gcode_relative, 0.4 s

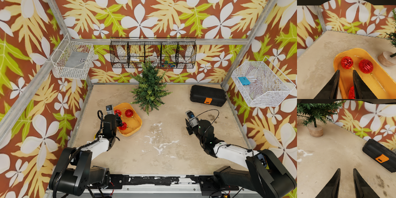R 333 -183 114, 89 24 -38, 37 -88 30, 30. L 358 291 118, 90 12 -41, 16 -99 6, 31. Camera -122 62 883, 62 1 -78, 1 -100 0

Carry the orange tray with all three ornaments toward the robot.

T1 G91 G1 X-15.6 Y54.8 Z2.2 A-7.8 B4.9 C11.2 S29.9
T2 G91 G1 X1.8 Y-4.3 Z-1.7 A-3.2 B7.5 C1.6 S30.0
